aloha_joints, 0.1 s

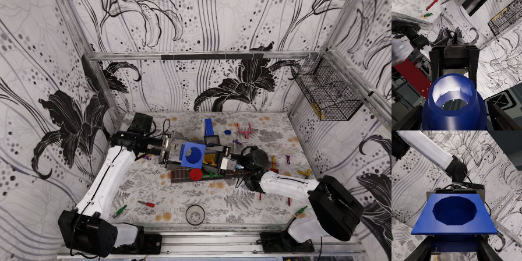R joints 42 85 40 70 -44 -22, 215 40 346, 2 95 30, 76 -21 61, 53. L joints -12 77 79 -61 79 -82, 219 85 361, -11 -97 -20, 75 -21 63, 81. Camera -129 58 897, 64 0 -77, -1 -100 -1
[-0.201, 1.351, 1.371, -1.063, 1.381, -1.428, 0.89, 0.729, 1.491, 0.701, 1.219, -0.772, -0.393, 0.59]

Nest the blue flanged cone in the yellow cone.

[-0.137, 1.330, 1.378, -1.146, 1.386, -1.371, 0.90, 0.725, 1.489, 0.698, 1.234, -0.772, -0.391, 0.15]
